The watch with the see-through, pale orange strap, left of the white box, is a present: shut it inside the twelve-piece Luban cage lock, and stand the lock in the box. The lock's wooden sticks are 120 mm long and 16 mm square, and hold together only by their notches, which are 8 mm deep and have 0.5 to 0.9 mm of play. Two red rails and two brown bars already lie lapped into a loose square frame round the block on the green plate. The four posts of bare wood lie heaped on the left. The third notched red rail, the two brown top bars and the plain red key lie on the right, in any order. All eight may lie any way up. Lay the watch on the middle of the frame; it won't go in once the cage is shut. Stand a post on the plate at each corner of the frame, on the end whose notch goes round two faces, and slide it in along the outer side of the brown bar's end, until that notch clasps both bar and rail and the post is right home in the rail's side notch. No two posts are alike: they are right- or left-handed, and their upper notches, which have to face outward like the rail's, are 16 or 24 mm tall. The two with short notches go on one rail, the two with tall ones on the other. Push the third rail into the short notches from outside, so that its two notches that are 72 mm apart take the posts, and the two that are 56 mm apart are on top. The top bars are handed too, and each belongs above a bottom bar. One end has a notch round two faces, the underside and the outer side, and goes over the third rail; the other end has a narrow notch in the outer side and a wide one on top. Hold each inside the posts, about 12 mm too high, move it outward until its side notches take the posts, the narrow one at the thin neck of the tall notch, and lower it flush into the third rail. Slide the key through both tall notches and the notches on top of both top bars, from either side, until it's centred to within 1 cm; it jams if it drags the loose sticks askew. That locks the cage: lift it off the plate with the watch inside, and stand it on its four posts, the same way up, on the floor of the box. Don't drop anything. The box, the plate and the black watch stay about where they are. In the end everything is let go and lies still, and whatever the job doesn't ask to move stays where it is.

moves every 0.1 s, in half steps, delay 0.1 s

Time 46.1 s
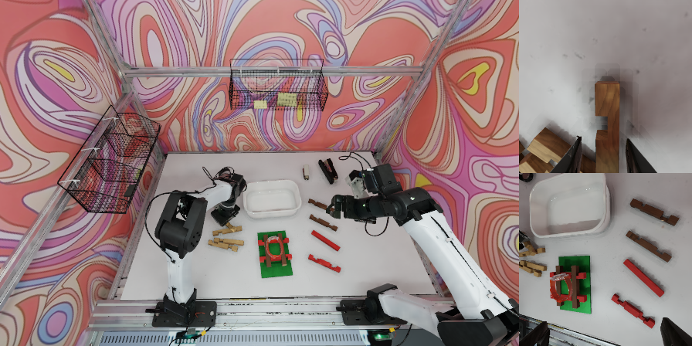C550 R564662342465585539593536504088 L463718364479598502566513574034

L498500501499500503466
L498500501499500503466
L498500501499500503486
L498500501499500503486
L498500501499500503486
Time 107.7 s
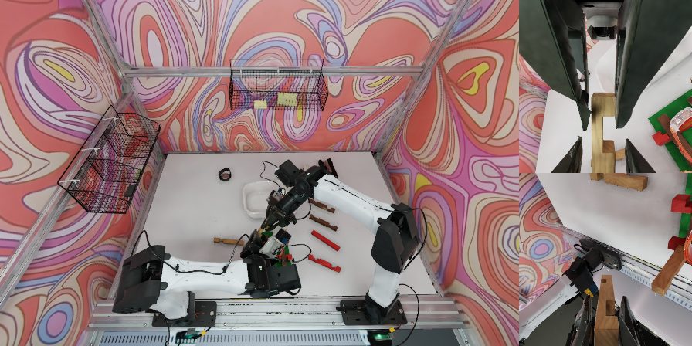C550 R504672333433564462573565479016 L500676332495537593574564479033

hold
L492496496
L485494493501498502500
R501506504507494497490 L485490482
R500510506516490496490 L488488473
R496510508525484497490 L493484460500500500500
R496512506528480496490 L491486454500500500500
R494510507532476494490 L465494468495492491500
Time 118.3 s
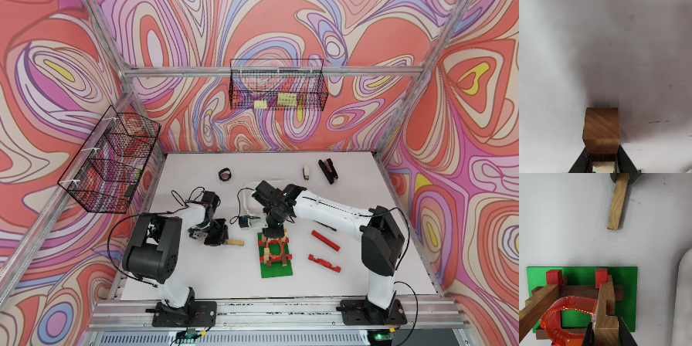C550 R506695340472596500493498600016 L468720343535594497513499599016

R502502493
R502502493
R500502496
R500502496
R500502496
R500502496
R500502496
R500502496
R500502496
R500502496
R500502496
hold
R502502493497496499490
R502502489497492499490
R502502489497492499490
R501502491497494499490
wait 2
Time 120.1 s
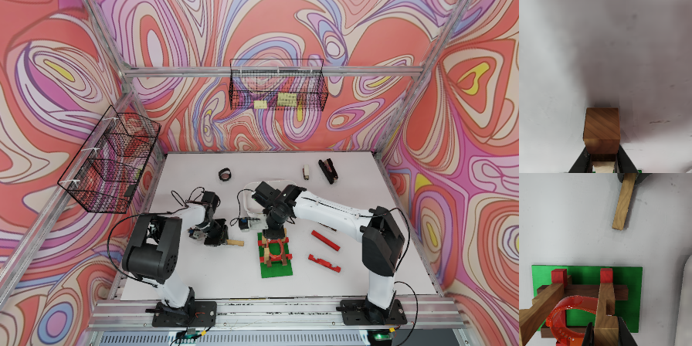C550 R506695339473596498490499600015 L468720343535594497513499599016

hold
R501502497500498500520 L497490493496500501490
R499502498500498500520 L497480486494500502490
R509494501499500498516 L500462487494502500490
R511482519504502499500 L505444496499502496490
R511466528507504502500 L509424514505504490490
R509452531510506503500 L515408524506506483490
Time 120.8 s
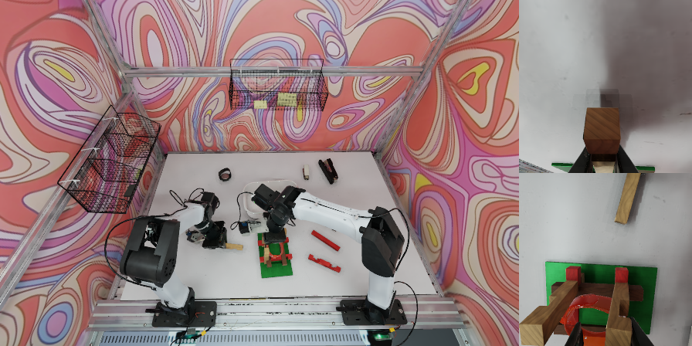C550 R507695335475597493488505599034 L467716338535593490513506599016

R504440535512510510500 L526402529508510476490
R502434540516514515500 L532400529507512472490
R500440539516512515500 L525428521505510479490
R500436540519518523500 L532428518506512476490
R502434544521522526500 L541428519505514473490
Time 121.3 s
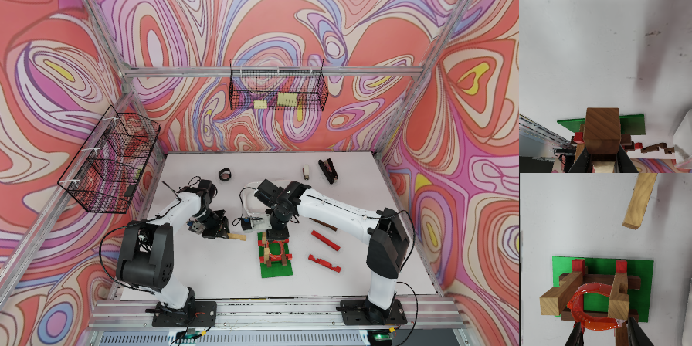C550 R509689335473596493489504599034 L472702341545588489519503598016

R511430547523530534500 L552420525507514467490
R513426551527534539500 L558420529508516465490
R518424549529538543500 L560432524504516464490
R518420547530540546500 L565438520501518463490
R521422545529540549500 L569444519503518463490
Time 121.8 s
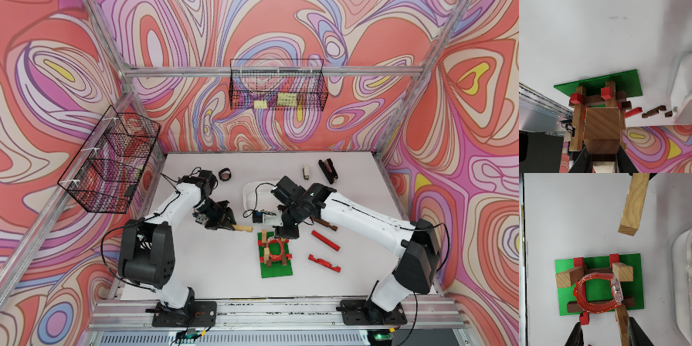C550 R514680334459591503502498600034 L479690344559579486526498597016

R523422545529540549500 L572446520505516462490
R523424543527538550500 L576452521507516461490
R522426541527536550500 L581456521506516459490
R519430540526534548500 L586466523505514462490
R517432540528532545500 L586472525506510464490
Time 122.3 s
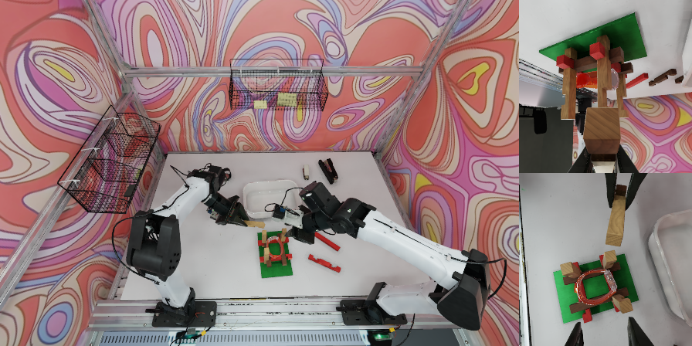C550 R523673333441579519521493597034 L491683344572566477535495594016

R508438544524526536500 L568476528508506471490
R504444545523524532500 L561476526509502478490
R504450544521522528500 L556478524507502485490
R507456540520522525500 L556480519506502487490
R506452538522520524500 L553482521506502487490
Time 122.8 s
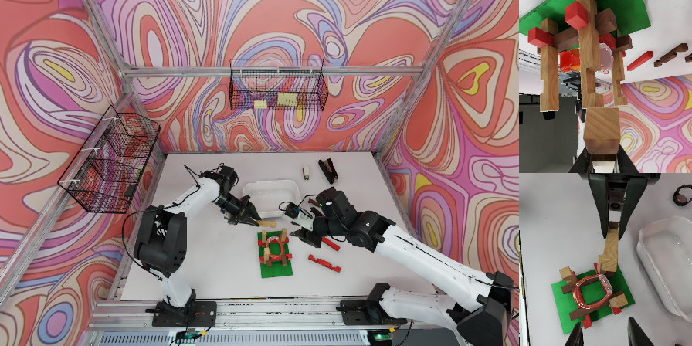C550 R526670332433569527531492595034 L502682343577558472539492592016

R503450542521518522500 L539484524507498489490
R501458542520518518500 L535482525507498491490
R498464541517516517500 L533480524507498491490
R496468540516516515500 L534478522509500490490
R495468538518514514500 L534476523509500490490
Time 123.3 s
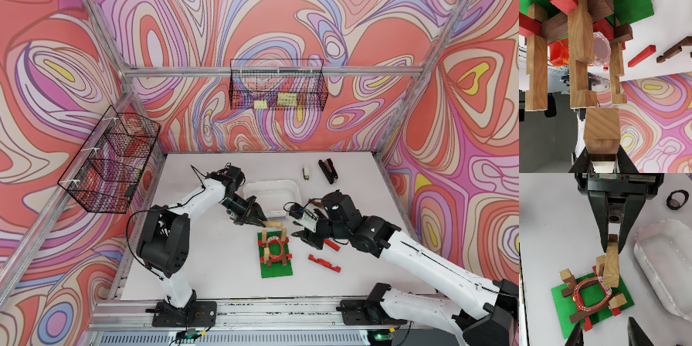C550 R527669332431566530533492594034 L507682343577557471540492591016

R495464538518514514500 L534474523509502490490
R498462539518514514500 L533474524509502490490
R498460541518514514500 L526478524509500490490
R498460539518514514500 L521484522507500491490
R498462539518514513500 L519484521507498491490
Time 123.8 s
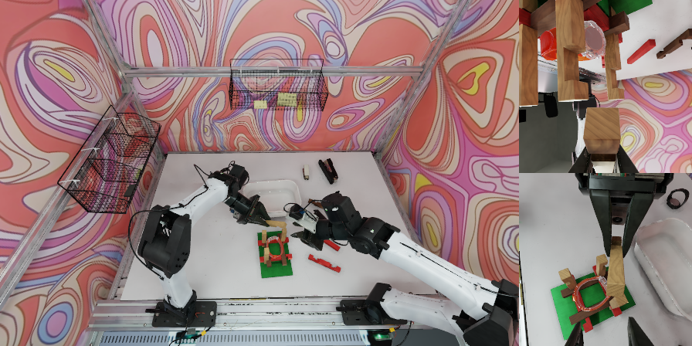C550 R527670332430565530534493594034 L509680343577557471541491591016

R497462537518514513500 L519484521507500491490
R496464536517512511500 L519484521508500493490
R497470531514510510500 L515486518506500493490
R498478522511508507500 L511490513504500494490
R499486513506504504500 L505496507
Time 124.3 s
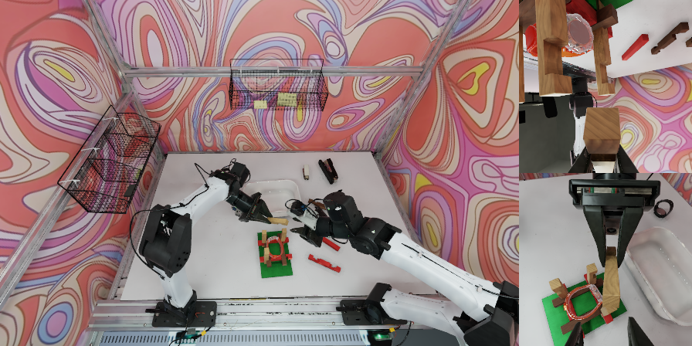C550 R527667335429560537539489592034 L511679345579555473540487591016

R498492505
hold
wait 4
R495502504500502500500
R490506508499504503500
R487508511
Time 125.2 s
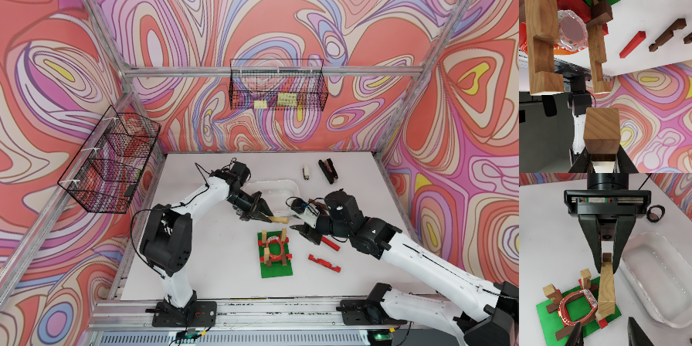C550 R526665337429558540541488590034 L512678346579554473540487591016

R485514512
R481522511
R478524508
R481524505
R484524502
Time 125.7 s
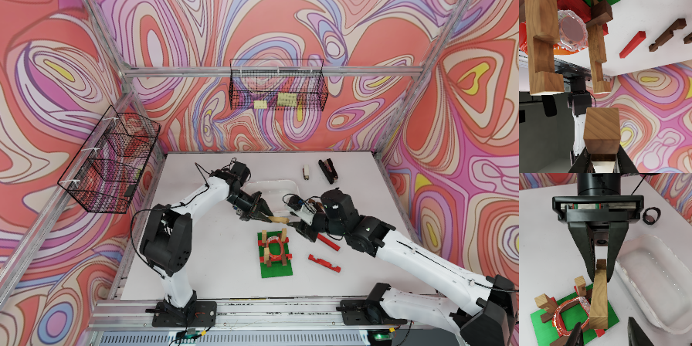C550 R524666340429557542543488589034 L512678346579554473540487591016

R485524501
R484526502
R487526500
R487526499
R489526498497498497500
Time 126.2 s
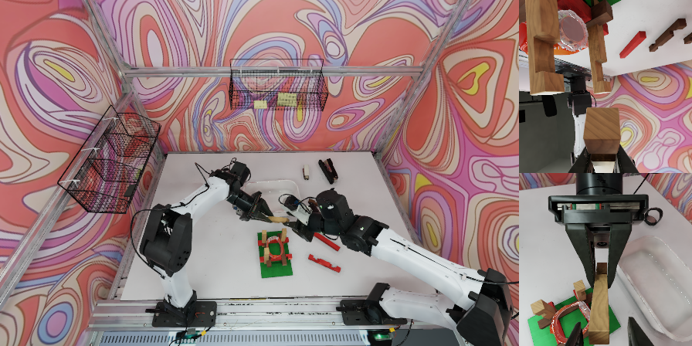C550 R522668341429556542543488590034 L512678345579554473540487591016

R490524497
R492522496
R494518496
R496516495
R495518493
R495518493
R496516495
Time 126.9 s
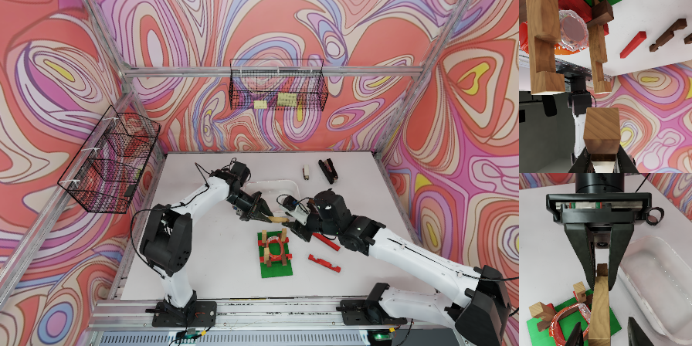C550 R521669341429557541543489590034 L512678345579554473540487591016

R499510498
hold
hold
hold
R500500500500500500467
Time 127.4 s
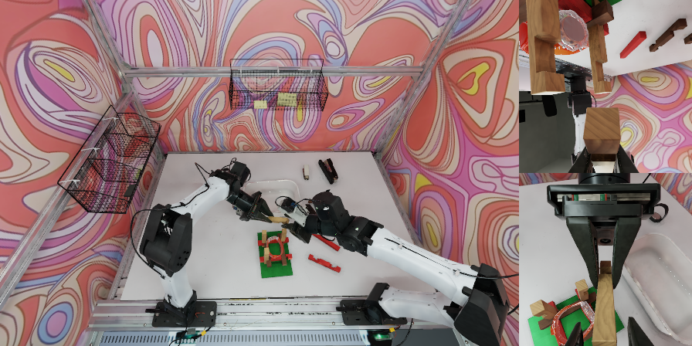C550 R520671340429558540542489590034 L512678345579554473540487591016

R500500500500500500467
R500500500500500500486
R500500500500500500486
R500500500500500500486
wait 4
L500500500500500500519
L500500500500500500519
L500500500502500499516
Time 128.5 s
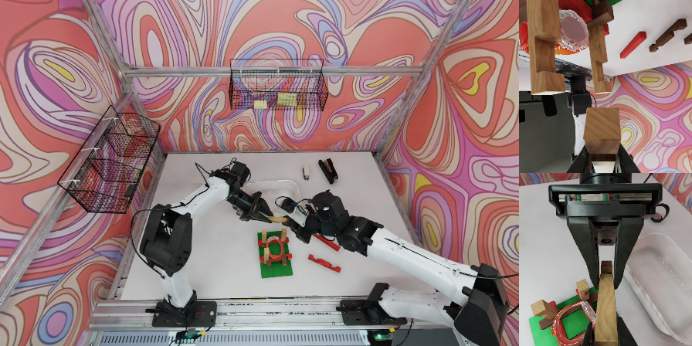C550 R520671340429558540542489590016 L512678345579554473540487591025

hold
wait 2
L492494496501500502500
L483488496
R525496493497494497490 L471482498
R550494485493486492490 L463474503501502504500
